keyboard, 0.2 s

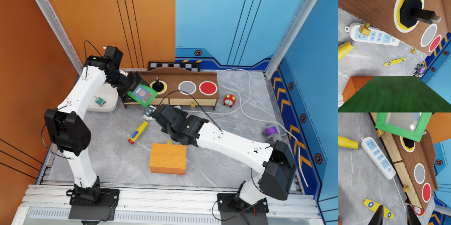R -3 684 423, -12 64 76, 42 -66 63, 31. L -132 678 536, 60 79 11, 67 -58 46, 85. Camera 905, -1 84 54, 100 2 0

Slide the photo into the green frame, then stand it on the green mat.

R> x1 L> a13 r4 w18 i4 j7 x42
